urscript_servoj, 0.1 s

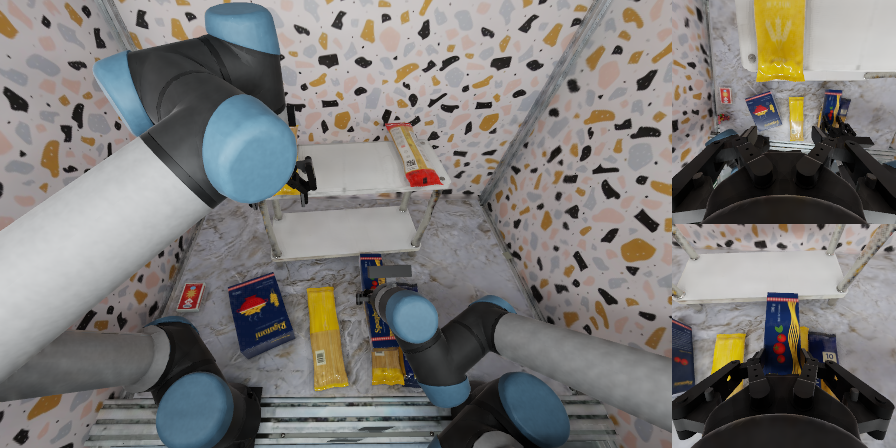R joints -148 -107 153 -166 -106 26, 260 -61 131, 54 2 -84, 4 -100 0, 53. L joints -227 -112 97 -75 -90 -52, 313 164 416, 0 0 -100, 9 -100 0, 85. Camera -56 64 794, 64 -2 -77, -1 -100 2
servoj([-2.5804, -1.8633, 2.6763, -2.8961, -1.8457, 0.4464]) # right
rq_move(97) # right
servoj([-3.9622, -1.9589, 1.6867, -1.3005, -1.5717, -0.9110]) # left
rq_move(1) # left

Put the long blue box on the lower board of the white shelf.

servoj([-2.5877, -1.8600, 2.6753, -2.9001, -1.8454, 0.4458]) # right
rq_move(217) # right
